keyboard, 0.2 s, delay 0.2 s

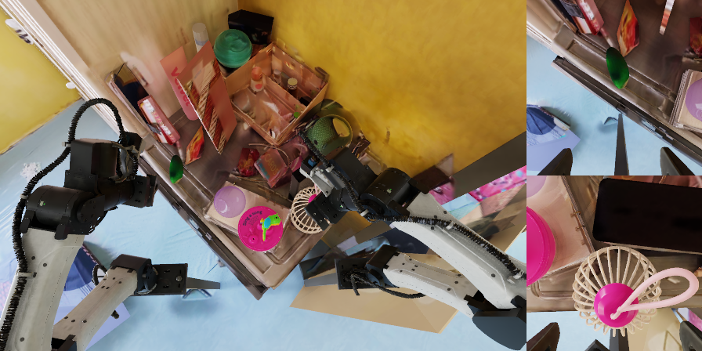R 148 687 206, -24 94 23, 72 1 70, 94. L -280 634 233, 7 87 49, 98 3 -19, 67. Camera 849, 0 93 36, 100 0 0

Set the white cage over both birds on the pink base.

R> d1 f1
